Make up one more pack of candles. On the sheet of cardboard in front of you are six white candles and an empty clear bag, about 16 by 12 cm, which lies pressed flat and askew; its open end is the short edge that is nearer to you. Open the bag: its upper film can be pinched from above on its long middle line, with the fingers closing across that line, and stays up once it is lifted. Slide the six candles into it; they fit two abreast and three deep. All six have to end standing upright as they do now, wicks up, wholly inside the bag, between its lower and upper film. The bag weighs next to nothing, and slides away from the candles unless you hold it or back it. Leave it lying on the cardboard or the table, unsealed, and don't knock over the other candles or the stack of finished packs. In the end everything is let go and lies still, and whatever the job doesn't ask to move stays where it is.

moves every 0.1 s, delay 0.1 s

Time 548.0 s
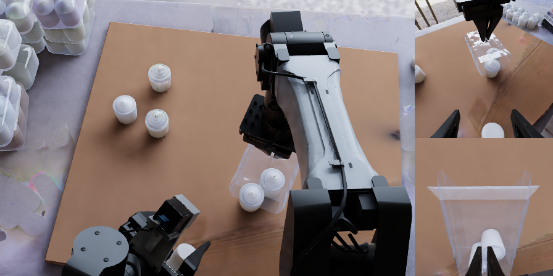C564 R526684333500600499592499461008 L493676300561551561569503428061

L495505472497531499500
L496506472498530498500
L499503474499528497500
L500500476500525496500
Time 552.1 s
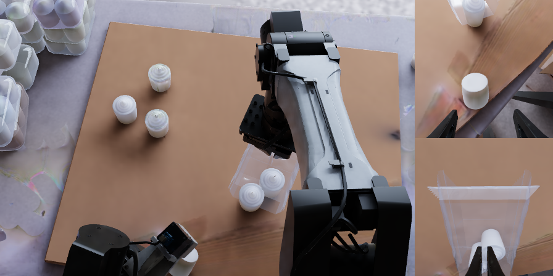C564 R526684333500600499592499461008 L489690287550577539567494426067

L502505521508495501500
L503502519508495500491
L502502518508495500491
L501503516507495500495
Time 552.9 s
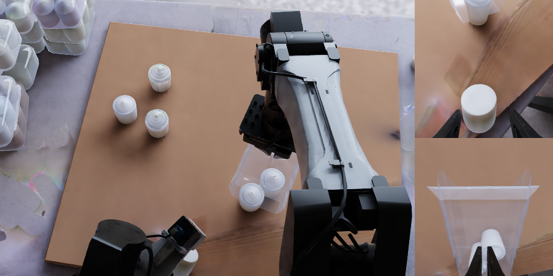C564 R526684333500600499592499461008 L491695291549577540567495426058

L499500512507496500500
L499497512507496500500
L499497510506496500500
L498497510505496501500
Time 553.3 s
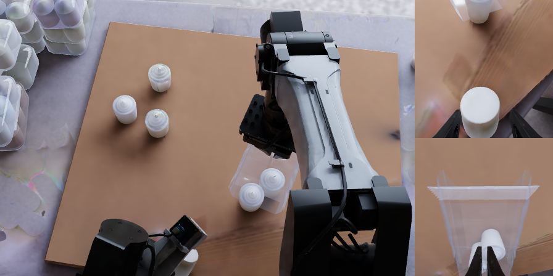C564 R526684333500600499592499461008 L492696291550577540567495426058

L498498509505496501500
L498498508504496501500
L498499505503497500500
L499499503
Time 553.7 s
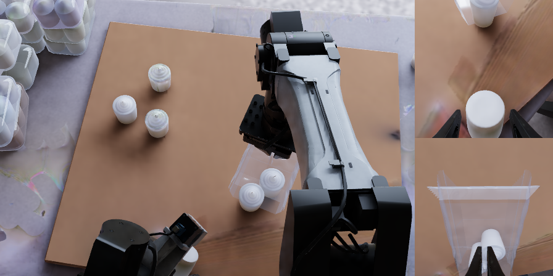C564 R526684333500600499592499461008 L491696293548576544569498428058

L499499502
L500498501
hold
hold
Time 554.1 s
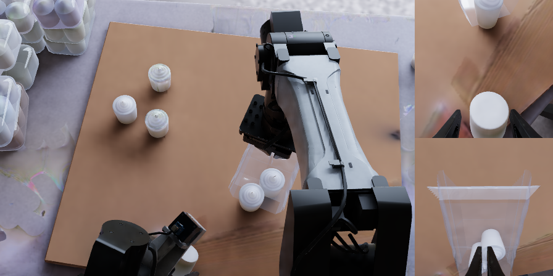C564 R526684333500600499592499461008 L491696294547575546570499429058

hold
hold
hold
L502500499500500500471
L504500499500500500471
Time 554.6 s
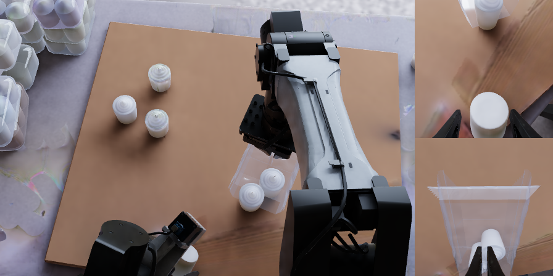C564 R526684333500600499592499461008 L491696294548575546570499429045

L503500499500500500485
L502500500500500500495
L500490502500498500495
L500481503500497500495
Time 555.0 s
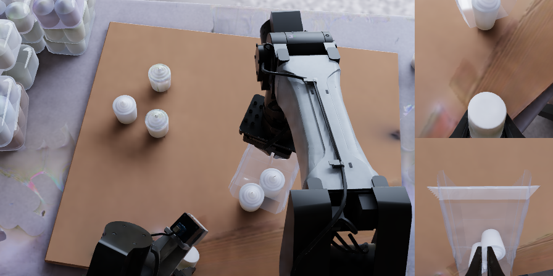C564 R526684333500600499592499461008 L492696293548575546570499429035

L499473508498494502505
L498470512496492503500
L494479515491490506500
L490491514486488509500
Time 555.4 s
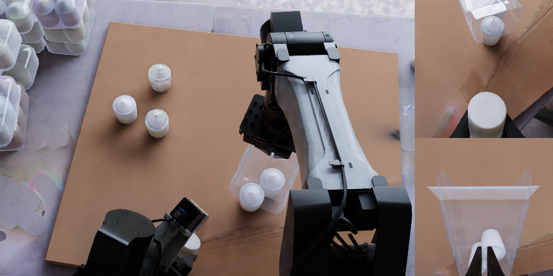C564 R526684333500600499592499461008 L492685298544575549574499433035

L487498514483487511500
L485501515481487511500
L485500515482486511500
L485498516483486511500
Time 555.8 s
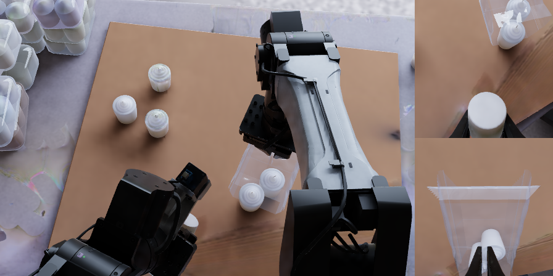C564 R526684333500600499592499461008 L491685303533585540581497441035

L485500514483486511500
L485502513482486512500
L485504512480488512500
L487505511479491512500
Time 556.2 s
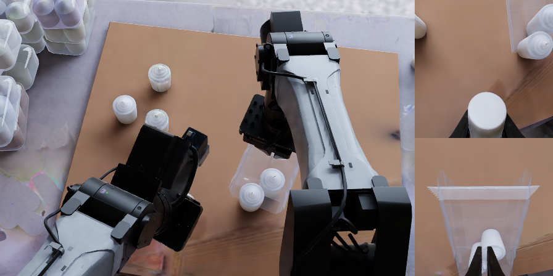C564 R526684333500600499592499461008 L490683310520593531587498451035

L487507509477493511500
L488508507476495511500
L489509505475495511500
L490510503475496511500
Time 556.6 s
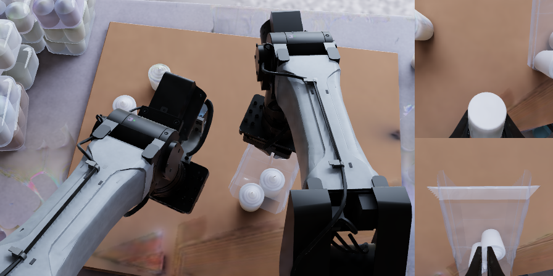C564 R526684333500600499592499461008 L489684318509599514591498458035

L490511499474496511500
L490511497474496512500
L490513493478497510500
L489513489483498508500
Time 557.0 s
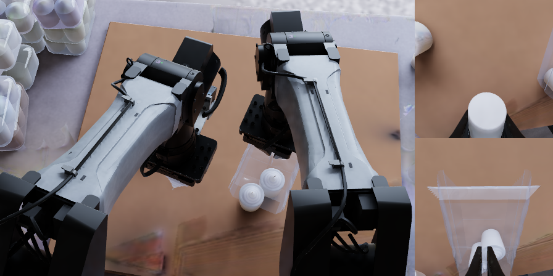C564 R526684333500600499592499461008 L490687325501600497592498461035

L489513485487498506500
L490511487490498505500
L492511491492499504500
L492511492493499504500
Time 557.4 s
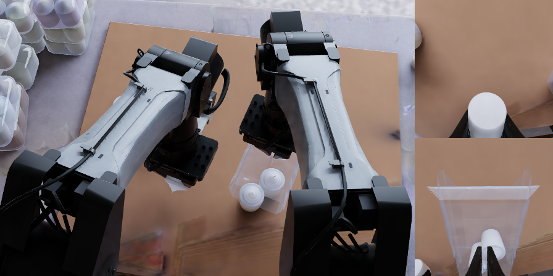C564 R526684333500600499592499461008 L489691324498599489592498462035

L493512493493499504500
L493513494493499504500
L493512494494499504500
L493509494495499503500
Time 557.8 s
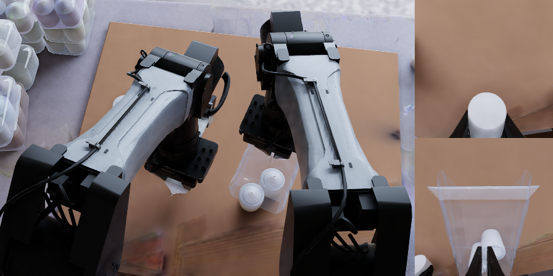C564 R526684333500600499592499461008 L489693323496599486592498462035

L494506495496499503500
L493505494495499503500
L493505493495499503500
L493505492495499503500
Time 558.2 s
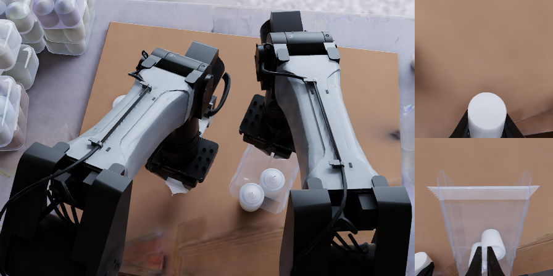C564 R526684333500600499592499461008 L489694324497599487592498462035

L494504492495499503500
L495503493495500502500
L497502494496500502500
L498500497
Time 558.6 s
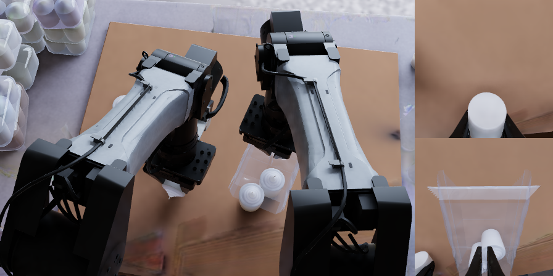C564 R526684333500600499592499461008 L487695322494598482593499463035

L500498500
L501497501
L501498502
hold
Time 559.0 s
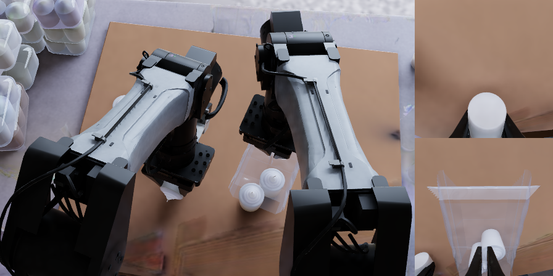C564 R526684333500600499592499461008 L487695322493598481593499463035

hold
L501499501501500499514
L501499501501500499509
hold
